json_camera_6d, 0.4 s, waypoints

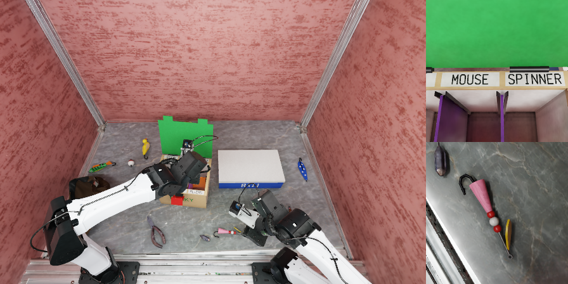R 117 297 735, -39 39 83, 49 -68 54, 43. L -88 95 802, 8 -14 99, 99 10 -6, 26. Camera 892, 1 -63 -77
{"right": {"position": [0.117, 0.297, 0.735], "rotation": [-0.781, -0.619, -0.080, 0.486, -0.683, 0.545], "gripper": 0.043}, "left": {"position": [-0.088, 0.095, 0.802], "rotation": [0.094, -0.985, -0.148, 0.993, 0.104, -0.062], "gripper": 0.026}}

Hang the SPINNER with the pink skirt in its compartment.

{"right": {"position": [0.121, 0.303, 0.733], "rotation": [-0.795, -0.605, -0.052, 0.478, -0.676, 0.561], "gripper": 0.043}, "left": {"position": [-0.089, 0.095, 0.802], "rotation": [0.094, -0.985, -0.148, 0.993, 0.104, -0.062], "gripper": 0.026}}
